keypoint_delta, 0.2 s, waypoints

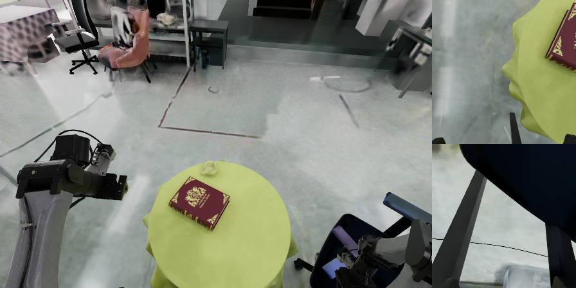R 539 941 153, -4 96 -27, 100 2 -6, 71. L -311 536 340, 1 89 46, 100 2 -6, 92. Camera 850, 2 71 71, 100 -2 0

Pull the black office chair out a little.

R500495458514499483505498503
